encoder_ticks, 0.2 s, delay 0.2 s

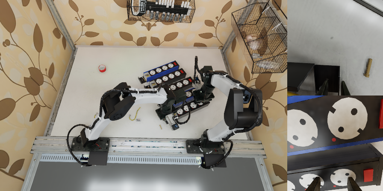R joints 1 90 55 -56 0 -12, 251 -299 58, -2 0 -100, 24 -97 -1, 40. L joints -66 128 98 -56 10 88, 154 -105 23, -14 -12 -98, -44 90 -4, 20. Camera -184 17 884, 50 1 -87, 2 -100 0
2064,3067,2672,1413,2048,1907,40,1298,3505,3161,1406,2158,3053,20

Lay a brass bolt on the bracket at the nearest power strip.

2064,3077,2666,1428,2047,1907,40,1289,3469,3215,1309,2145,3048,21
